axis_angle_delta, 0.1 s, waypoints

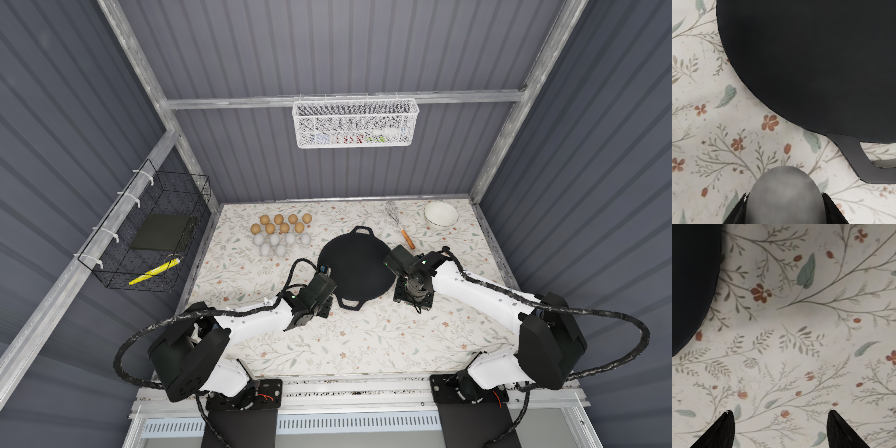R 223 -174 101, 18 -9 -98, -34 -94 2, 55. L 258 101 59, 56 -17 -81, -32 -95 -3, 41. Camera -132 45 890, 64 0 -77, -2 -100 -2

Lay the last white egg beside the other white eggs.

right position: 0.0 0.0 -0.1; rotation: -0.02 -0.06 -1.00 0.3; gripper: 5.6
left position: 5.1 1.5 0.9; rotation: -0.80 -0.59 -0.06 2.8; gripper: 3.7
